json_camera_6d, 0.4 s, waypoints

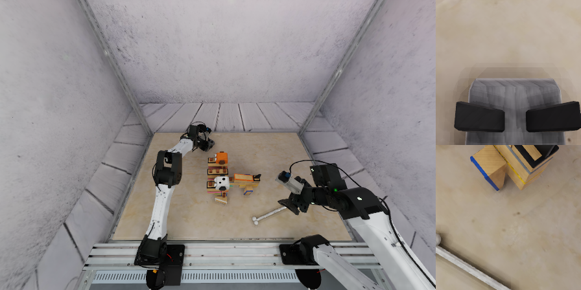R 277 201 585, -38 25 89, 60 -66 45, 83. L -73 -7 1006, 47 6 88, 76 49 -43, 72. Camera 784, 0 -65 -76
{"right": {"position": [0.277, 0.201, 0.585], "rotation": [-0.701, -0.706, -0.102, 0.601, -0.661, 0.450], "gripper": 0.083}, "left": {"position": [-0.073, -0.007, 1.006], "rotation": [0.459, -0.869, -0.185, 0.757, 0.492, -0.431], "gripper": 0.072}}

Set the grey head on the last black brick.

{"right": {"position": [0.277, 0.201, 0.585], "rotation": [-0.701, -0.706, -0.102, 0.602, -0.661, 0.448], "gripper": 0.084}, "left": {"position": [-0.071, -0.005, 1.007], "rotation": [0.465, -0.867, -0.181, 0.751, 0.494, -0.437], "gripper": 0.072}}
